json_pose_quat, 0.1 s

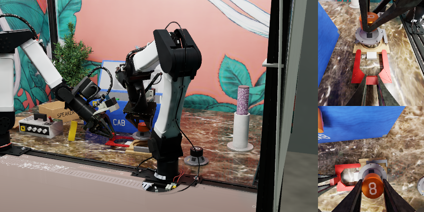R 203 -145 82, 43 0 -90, -1 -100 -1, 42. L 189 -24 38, 4 -78 -62, -100 -6 0, 22. Camera -973 -642 518, 90 34 -27, 35 -94 0
{"right": {"position": [0.203, -0.145, 0.082], "rotation": [0.002, -0.976, 0.004, -0.219], "gripper": 0.042}, "left": {"position": [0.189, -0.024, 0.038], "rotation": [0.300, 0.655, -0.618, 0.315], "gripper": 0.022}}

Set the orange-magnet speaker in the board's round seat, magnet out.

{"right": {"position": [0.198, -0.148, 0.071], "rotation": [-0.001, -0.979, 0.003, -0.206], "gripper": 0.000}, "left": {"gripper": 0.000}}
